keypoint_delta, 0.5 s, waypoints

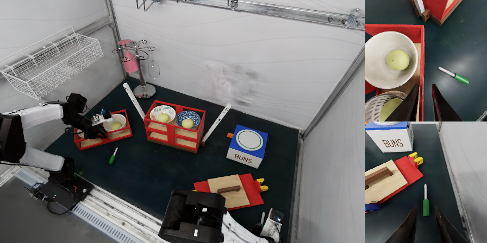R 280 749 193, 35 63 70, 90 -1 -44, 37. L -377 738 602, 49 85 17, 37 -2 -93, 26. Camera 817, 0 73 68, 100 0 0

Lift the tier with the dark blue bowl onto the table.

R500500500496500502504500498 L561400526473512467489515462
